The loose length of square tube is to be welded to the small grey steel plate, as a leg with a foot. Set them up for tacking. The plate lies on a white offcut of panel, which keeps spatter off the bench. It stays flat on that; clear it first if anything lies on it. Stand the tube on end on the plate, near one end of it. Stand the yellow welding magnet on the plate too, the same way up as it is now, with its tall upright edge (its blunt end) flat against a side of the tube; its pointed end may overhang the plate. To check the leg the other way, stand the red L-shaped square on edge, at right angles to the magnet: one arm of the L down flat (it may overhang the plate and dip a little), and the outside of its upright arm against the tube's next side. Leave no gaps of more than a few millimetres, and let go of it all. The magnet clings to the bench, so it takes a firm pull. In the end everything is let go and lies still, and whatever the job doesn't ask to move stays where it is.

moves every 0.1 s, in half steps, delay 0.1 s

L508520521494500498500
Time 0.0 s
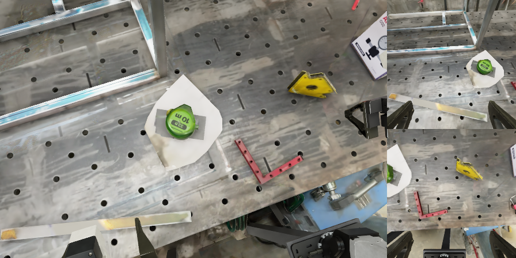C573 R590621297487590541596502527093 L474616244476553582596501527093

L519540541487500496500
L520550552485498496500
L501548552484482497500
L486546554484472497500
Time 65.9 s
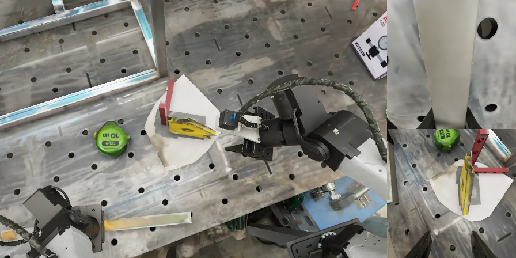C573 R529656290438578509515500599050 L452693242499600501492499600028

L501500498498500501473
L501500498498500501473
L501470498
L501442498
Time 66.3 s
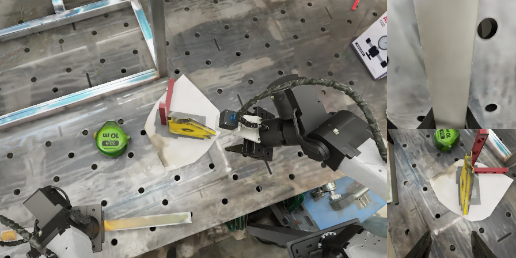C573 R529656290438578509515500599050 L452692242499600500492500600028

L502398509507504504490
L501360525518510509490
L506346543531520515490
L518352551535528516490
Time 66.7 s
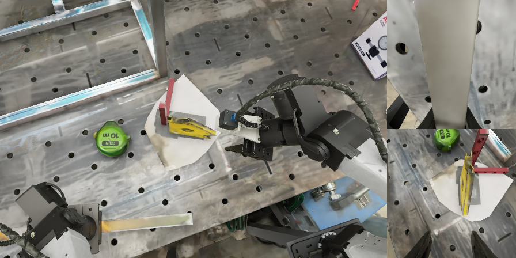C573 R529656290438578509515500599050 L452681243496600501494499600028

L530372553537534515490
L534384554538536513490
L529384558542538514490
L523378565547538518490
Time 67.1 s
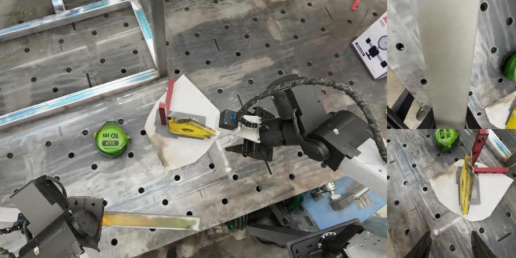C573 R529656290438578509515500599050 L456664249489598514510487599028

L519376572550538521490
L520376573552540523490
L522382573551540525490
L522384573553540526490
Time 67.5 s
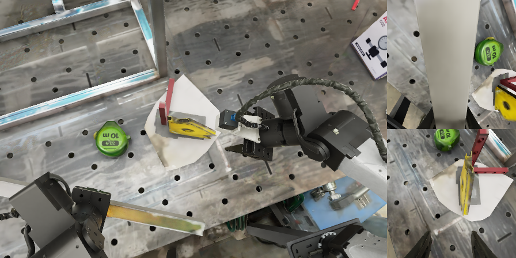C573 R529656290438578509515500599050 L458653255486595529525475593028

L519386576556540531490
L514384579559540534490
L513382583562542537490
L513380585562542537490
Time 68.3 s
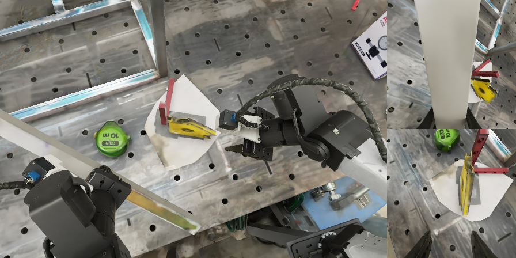C573 R529656290438578509515500599050 L465636268483578560560461569028

L522374581567544541490
L525370580567546541490
L527368579569546543490
L528368575571546544490
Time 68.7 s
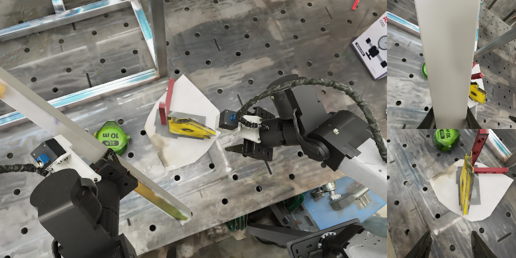C573 R529656290438578509515500599050 L468630277487566574577459550028

L531372574574544547490
L532372570575544549490
L532370568577542550490
L533364566579542552490
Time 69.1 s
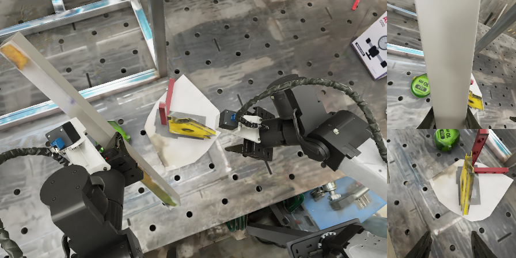C573 R529656290438578509515500599050 L471629283492554584587463533028

L527364552571534544490
L527366550571534544490
L529370550571536544490
L536378554573540549490
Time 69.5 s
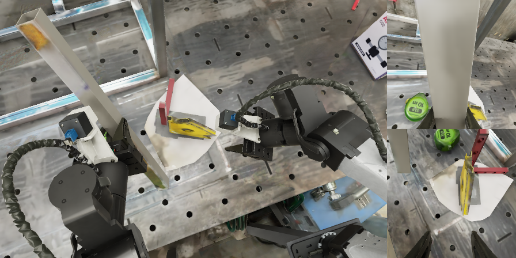C573 R529656290438578509515500599050 L473625290497540592594470516028

L542382556575542551490
L545386546570536545490
L544388534563530539490
L539390522559524534490
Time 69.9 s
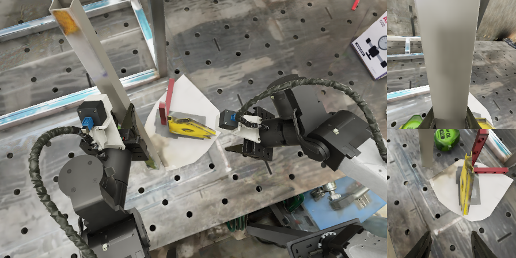C573 R529656290438578509515500599050 L477626299506526596598482499028

L533392516554518528490
L528400512551516525490
L526406510548514522490
L524408509546514522490
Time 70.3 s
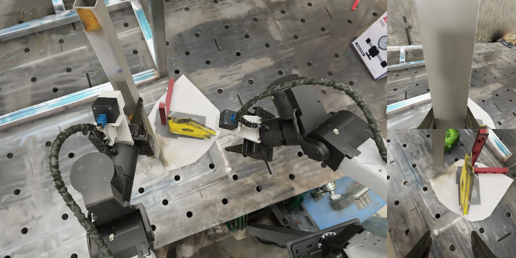C573 R529656290438578509515500599050 L480626302510520597599487492028

L522408509546512522490
L521406508544512521490
L517404505544510521490
L512400501542508519490
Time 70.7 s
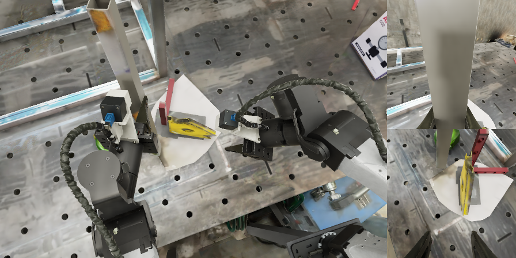C573 R529656290438578509515500599050 L482627303512518598599489490028

L509400498541508518490
L509402498541508518490
L509402498539508518490
L509402498539508516490
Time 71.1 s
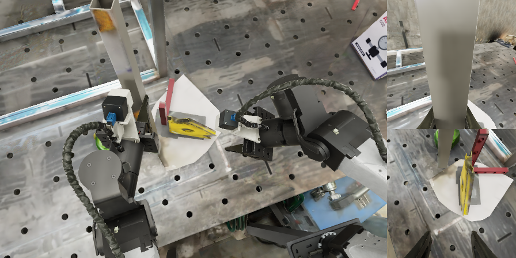C573 R529656290438578509515500599050 L483627303513517598599490489028

L509406496537508515490
L509412496536506513490
L507420496532504511490
L505432497526502510490
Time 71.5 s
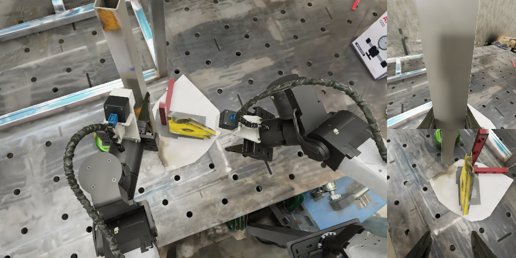C573 R529656290438578509515500599050 L483624304514512598599493486028

L501448498519500508490
L498468501512500503490
L497482503508500502490
L497490503
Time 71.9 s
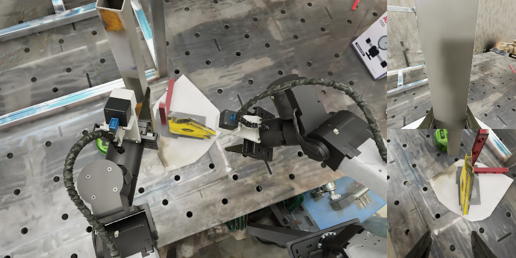C573 R529656290438578509515500599050 L484616303516502599599499484028

hold
L497504503
L498508501
L498510501
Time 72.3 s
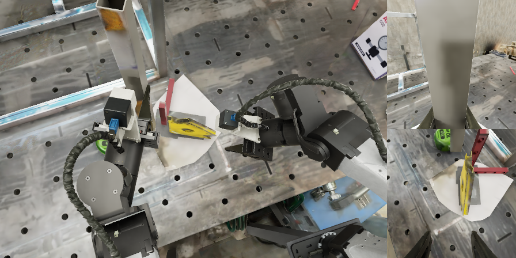C573 R529656290438578509515500599050 L485614303516500599599500484028

L498508501
L498508501
L498508501
L498508501
L498508501
L505532506
L510552507500498500490
L511552505
L514558502502498501490
L512548501
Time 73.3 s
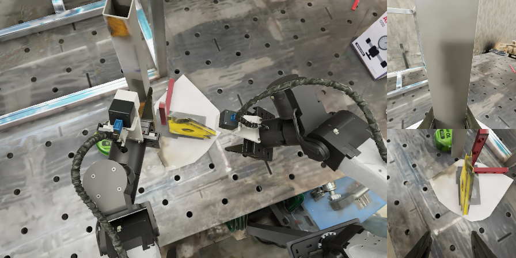C573 R529656290438578509515500599050 L485620304517501599599500483028

L510538501508496502490
L510532501506496502490
L508528500506496500490
L507524498506496500490
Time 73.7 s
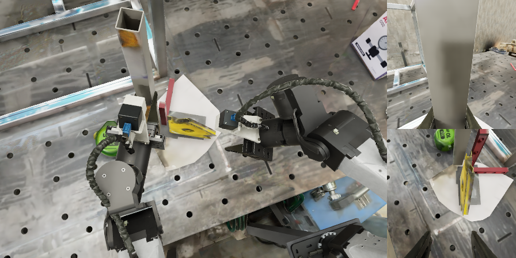C573 R529656290438578509515500599050 L487625305517500599599500483028

L505520497
L505522497
L507522498
L506522495
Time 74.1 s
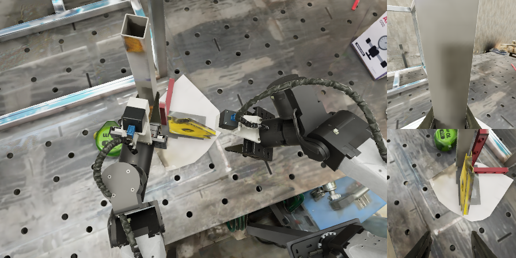C573 R529656290438578509515500599050 L488627306516498599599502484028

L506526495
L506526495
L505524497
L504522495
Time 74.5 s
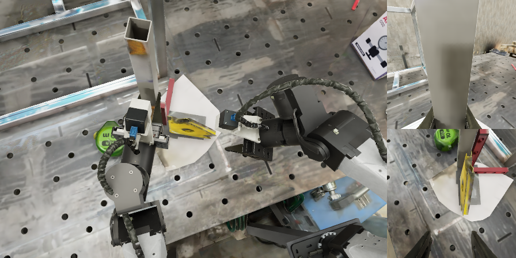C573 R529656290438578509515500599050 L489628306516497599599502484028

L502520494
L502518494
L502520494
L502520494
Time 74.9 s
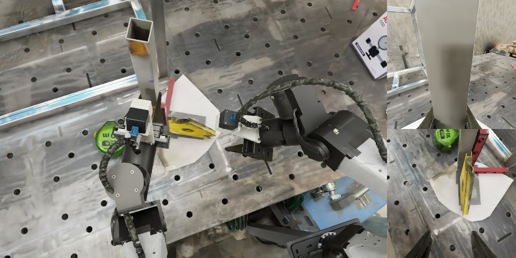C573 R529656290438578509515500599050 L489628306516496599599502484028

L502516494
L501508498
hold
hold
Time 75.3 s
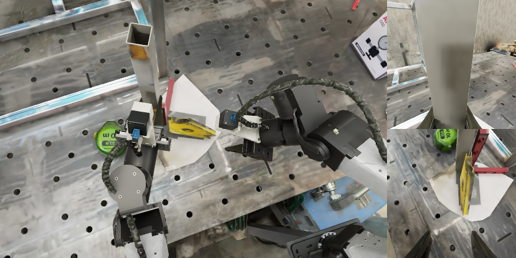C573 R529656290438578509515500599050 L489631305515498599599501485028

hold
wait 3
L504504501
L508506502
L510510503
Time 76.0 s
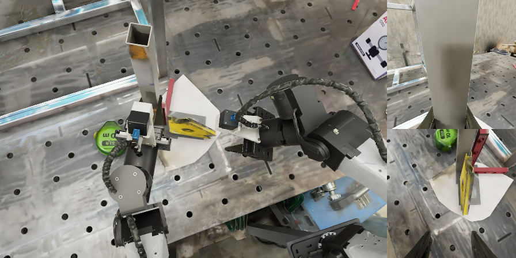C573 R529656290438578509515500599050 L489630305515497599599501485028

L510510503498500499490
L505508504
L503506503
L499504502
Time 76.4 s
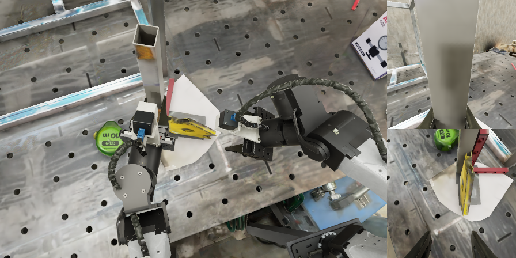C573 R529656290438578509515500599050 L491631306516498599599501484028

L498504501
hold
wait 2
L499506502
L501508504
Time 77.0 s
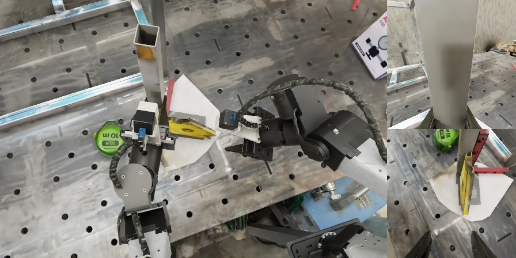C573 R529656290438578509515500599050 L491632306515498599599501485028

L501508504
L503506503
hold
hold
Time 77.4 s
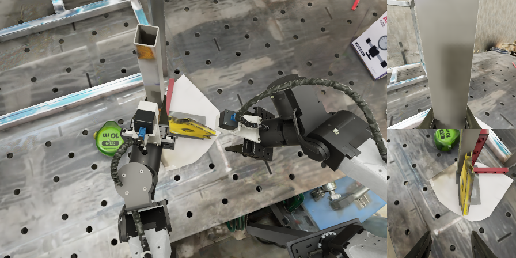C573 R529656290438578509515500599050 L491633307515498599599500485028

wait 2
L500498500
L499494502
L499488504498502499490
L501482504
L500486506
L502488507
L502490507
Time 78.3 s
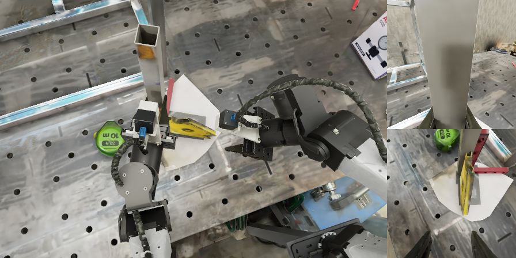C573 R529656290438578509515500599050 L491633307515498599599500485028

L502492507
L502492507
L500492506
L500492506
L500492506
L500492506
L501494504
L499494502
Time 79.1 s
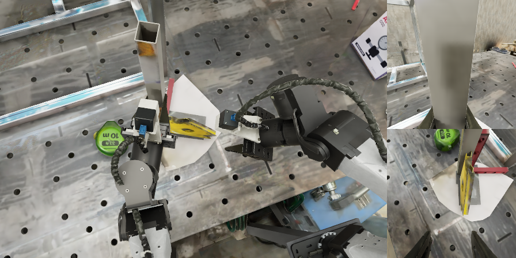C573 R529656290438578509515500599050 L491633307515499599599500485028

L500496500
L500496500
L500496500
L500496500
L500496500
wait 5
L500500500
L500502500
L500504500
hold
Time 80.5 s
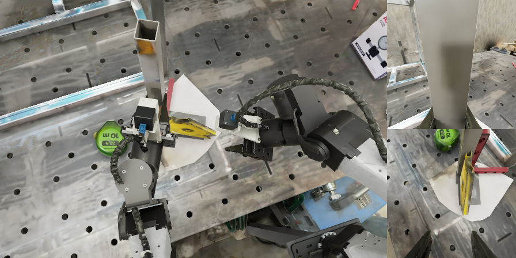C573 R529656290438578509515500599050 L491633308515499599599500485028

L501502498501500498538
L501500498502500499538
L501502498501500498531
L501530496490500497500
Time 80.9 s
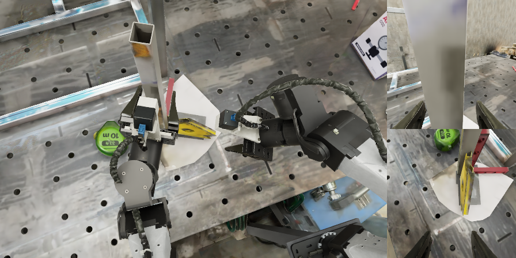C573 R529656290438578509515500599050 L491628308515493599599502485064

L501544498484500497500
L501546498482500497500
L501544498484500497500
L498540479486500498500
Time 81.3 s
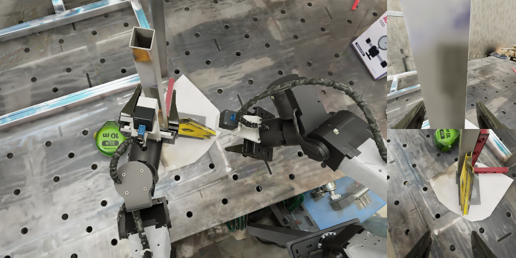C573 R529656290438578509515500599050 L491628308515493599599501485064

L495530459490500499500
L491514437
L489492430
L487488436
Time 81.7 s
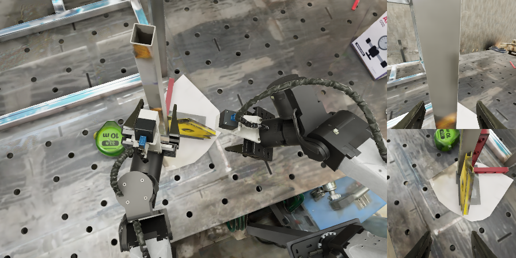C573 R529656290438578509515500599050 L491634301515499599599499485064

L495496461
L496504470
L496508472
L493506467
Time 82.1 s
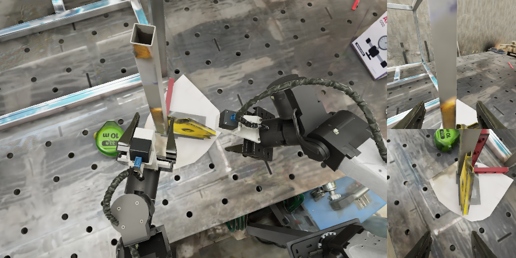C573 R529656290438578509515500599050 L490632295515497599599500485064

L494502469
L497502476
L496504478
L496504478
